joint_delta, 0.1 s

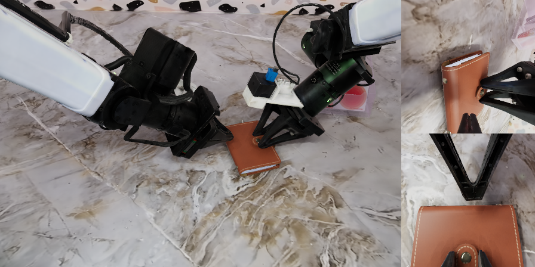R joints 16 122 77 -51 -45 -94, 314 -97 30, -23 67 -71, 95 31 -2, 21. L joints -40 106 51 10 21 -71, 298 -30 49, 28 -70 -66, 25 -61 75, 0. Camera -120 -14 517, 67 4 -74, 5 -100 -1

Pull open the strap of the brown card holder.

R503503509486498495486
